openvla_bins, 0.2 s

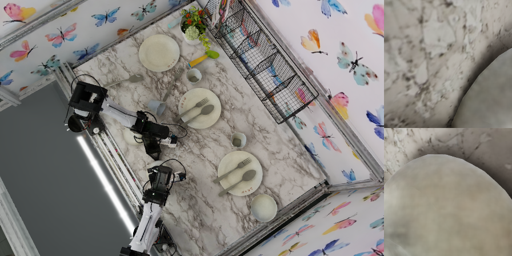R -148 217 1380, -14 -19 97, 22 95 22, 93. L -163 139 1441, 18 80 57, 22 54 -82, 0. Camera 1445, 0 -23 -97

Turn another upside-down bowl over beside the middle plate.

127 123 120 131 128 128 255 128 128 128 128 128 128 0
